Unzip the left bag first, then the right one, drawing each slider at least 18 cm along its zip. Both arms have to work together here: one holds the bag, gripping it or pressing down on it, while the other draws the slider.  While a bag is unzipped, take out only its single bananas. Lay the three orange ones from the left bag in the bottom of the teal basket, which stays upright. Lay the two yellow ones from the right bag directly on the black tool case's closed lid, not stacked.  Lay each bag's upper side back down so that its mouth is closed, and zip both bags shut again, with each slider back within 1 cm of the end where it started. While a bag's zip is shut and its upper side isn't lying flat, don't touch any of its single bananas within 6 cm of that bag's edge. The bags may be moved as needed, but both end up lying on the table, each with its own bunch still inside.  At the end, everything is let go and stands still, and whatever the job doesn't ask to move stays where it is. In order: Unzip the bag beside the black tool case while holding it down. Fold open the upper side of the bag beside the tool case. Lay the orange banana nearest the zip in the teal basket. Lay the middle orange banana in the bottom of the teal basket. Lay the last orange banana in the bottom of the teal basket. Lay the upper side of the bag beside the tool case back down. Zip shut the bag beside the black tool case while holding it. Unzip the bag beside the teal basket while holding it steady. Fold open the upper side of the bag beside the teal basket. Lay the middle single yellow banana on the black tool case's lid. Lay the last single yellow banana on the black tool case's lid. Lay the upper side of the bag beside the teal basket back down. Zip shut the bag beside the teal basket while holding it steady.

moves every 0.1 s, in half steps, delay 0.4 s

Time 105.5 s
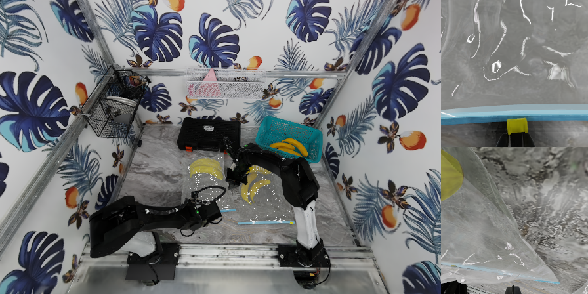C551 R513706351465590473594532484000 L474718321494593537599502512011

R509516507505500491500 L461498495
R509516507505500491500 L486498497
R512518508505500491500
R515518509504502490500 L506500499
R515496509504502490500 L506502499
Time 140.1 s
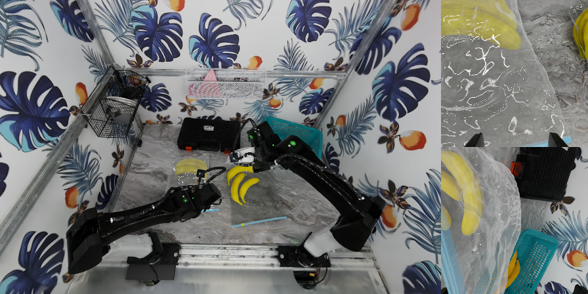C551 R535646362489577563483436575090 L484689338506576565599502489050

R585512490490544537460 L581524517507500495500
R585508485491542541460 L580526520507502495500
R582510484490540543460 L580526525
R579516486490538543460 L579526527504502498500
R575518488488536544460 L573530534503504501500
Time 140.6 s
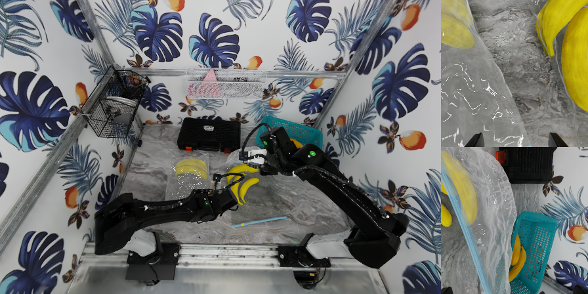C551 R545641358491572569507431572081 L499696339509575565599500485050

R569520488488534544477 L567534541501504502500
R565518490491532545500 L540526528
R563518489491532545500 L520518516
R561516489493532544500 L503508507
R560514492494532546500 L501506506
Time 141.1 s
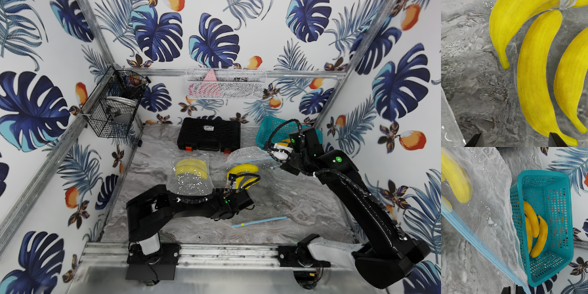C551 R565643357497573568544440567002 L516702343512575566599500483050

R559516490494530546500 L500506504
R560516492494530546500 L500506504
R554516490495528545500 L500508504
R546516491497524543500 L499508503
R525518493496516536500 L500506500
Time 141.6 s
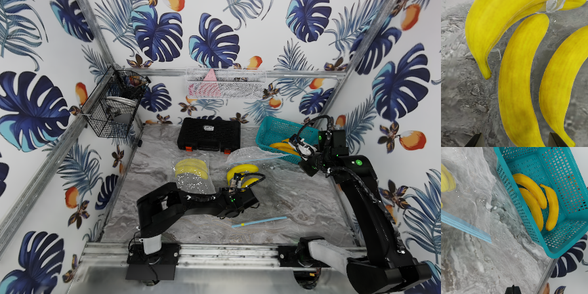C551 R584646357499576565574457551000 L520704345512574566598500482050

R516518496494512533500
R510516498495510530500
R514514496497510528500
R510508498498510525500
R501504497500506520500
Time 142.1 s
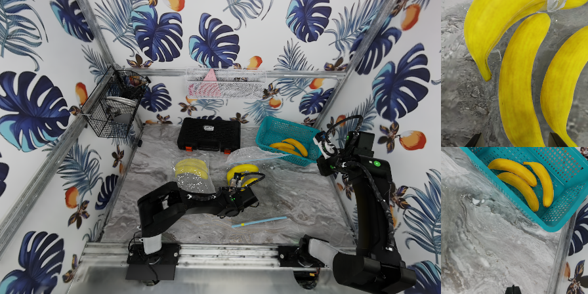C551 R599647355498577564592476531000 L520705346512575565598501481050

R499500498500506520500
R500498500500508522500
R503496501501512523500
R503494503501512523500
R501492502502510521500
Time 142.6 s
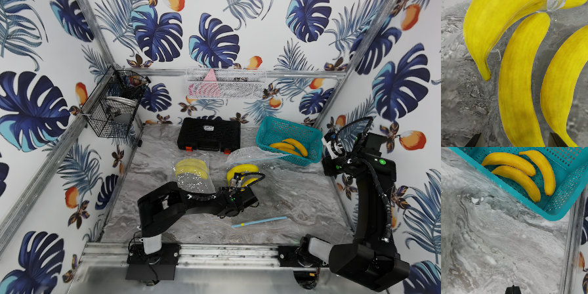C551 R604650355496579562597488522000 L520705346512575565598501481050

R494490502504506516500
R489492500505500511500
R486490502504498509500
R487492501505496507500
R487492501505496507500
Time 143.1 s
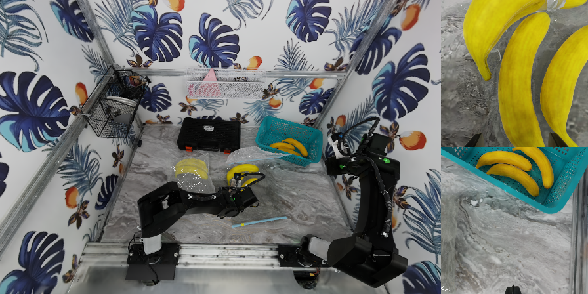C551 R608651355495579561599497513000 L520705346512575565598501481050

R487490501505496507500
R489492500504498505500
R494494501
R496494500
R497494499
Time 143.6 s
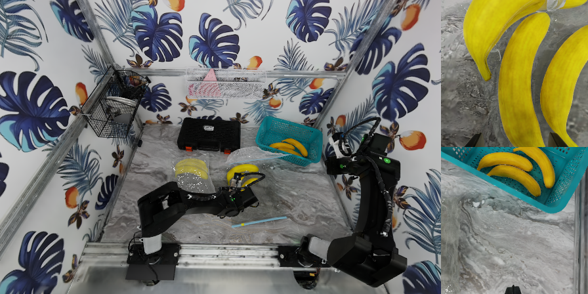C551 R607651355493579561599500512000 L520705346512575565598501481050

R499496498
hold
hold
hold
hold
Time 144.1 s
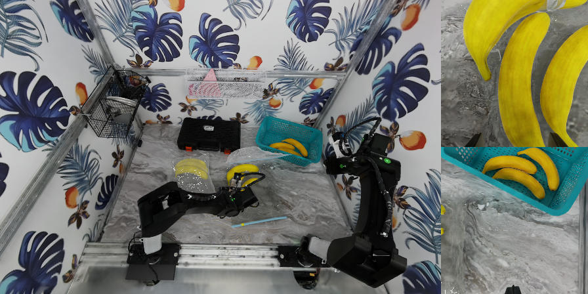C551 R606650355491578562599502512000 L520705346512575565598501481050

L502516514502496490500
L504530529506492482500
L503544538506490478500
L501544539507490480500
L508530534507492480500
L512518528506496482500
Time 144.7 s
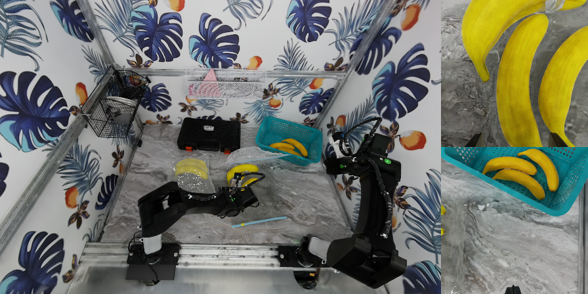C551 R606650355491578562599501512000 L520705346513574566598499482050

L510514524503498488500
L504514520501498493500
L501516517
L500516515
L502516514499502498495
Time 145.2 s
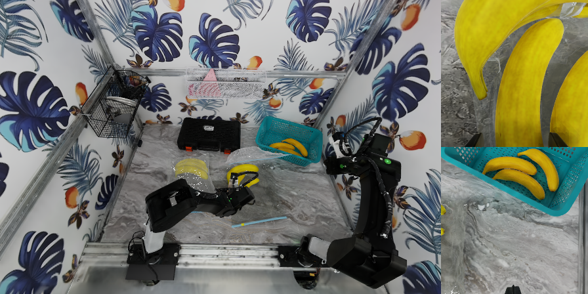C551 R606650355491578562599501512000 L520713352516571569599491486050

L500516515497502499495
L498514512498502501495
L497512508
L497510503
L494510502
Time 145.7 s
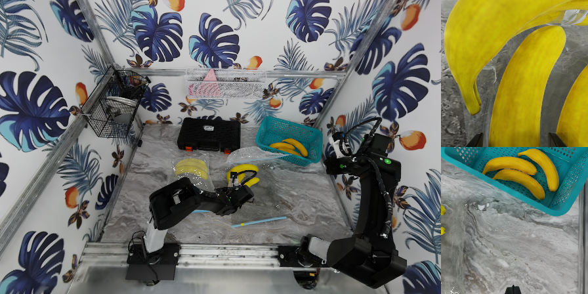C551 R606650355491578562599501512000 L521715355517569570598488487047

L494508502
L494508502
L494508502
L494508502497500503480
L494508501497500503480
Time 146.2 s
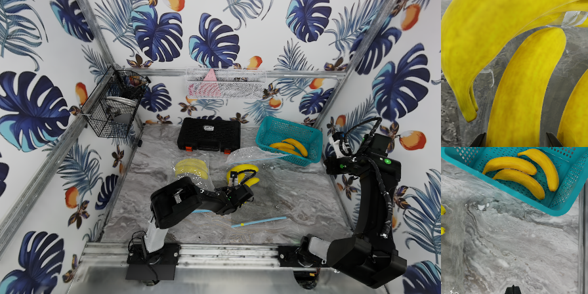C551 R606650355491578562599501512000 L522715356518569570598487487044

L497502499498500501489
L497502497499500503492
L498500496499500503493
L498500496499500503493
hold
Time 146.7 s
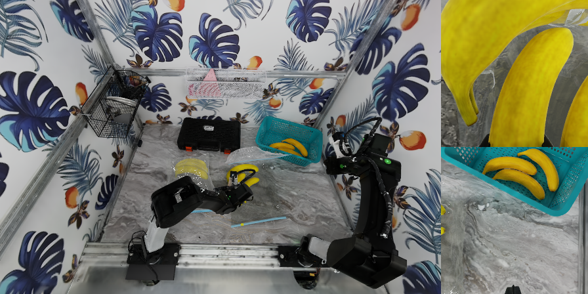C551 R606650355491578562599501512000 L521716357518570569598488487032

hold
hold
hold
L499488498
L497474499
L499474498
